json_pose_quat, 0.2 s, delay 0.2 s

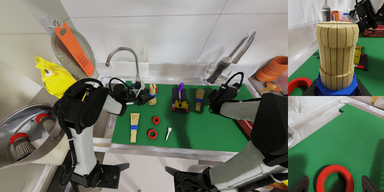R 433 -457 44, 58 -64 -50, -75 -67 0, 74. L 403 -7 94, 26 -96 -2, -96 -26 1, 47. Camera 78 -2 556, 55 7 -83, 7 -100 -3
{"right": {"position": [0.433, -0.457, 0.044], "rotation": [0.203, 0.791, -0.355, 0.456], "gripper": 0.074}, "left": {"position": [0.403, -0.007, 0.094], "rotation": [0.429, 0.570, -0.429, 0.554], "gripper": 0.047}}

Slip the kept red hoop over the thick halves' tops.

{"right": {"position": [0.434, -0.458, 0.022], "rotation": [0.198, 0.795, -0.355, 0.450]}, "left": {"position": [0.403, -0.006, 0.094], "rotation": [0.428, 0.570, -0.429, 0.555], "gripper": 0.000}}
